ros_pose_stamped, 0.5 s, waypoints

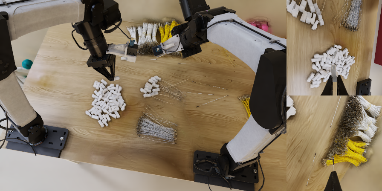R 370 -112 103, 36 22 -91, 77 48 42, 0. L 208 93 112, -39 -33 -86, -90 -6 43, 9. Camera -102 -63 704, 40 6 -91, 16 -99 0
right_pose: {position: {x: 0.3703, y: -0.1120, z: 0.1034}, orientation: {x: 0.474, y: 0.854, z: 0.188, w: 0.106}}
right_gripper: {position: 0.0002}
left_pose: {position: {x: 0.2076, y: 0.0934, z: 0.1118}, orientation: {x: 0.726, y: -0.634, z: -0.040, w: 0.263}}
left_gripper: {position: 0.0089}

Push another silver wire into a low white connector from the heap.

right_pose: {position: {x: 0.3688, y: -0.0414, z: 0.1434}, orientation: {x: 0.401, y: 0.857, z: 0.293, w: 0.138}}
right_gripper: {position: 0.0000}
left_pose: {position: {x: 0.2145, y: 0.1006, z: 0.1378}, orientation: {x: 0.829, y: -0.441, z: -0.067, w: 0.337}}
left_gripper: {position: 0.0000}
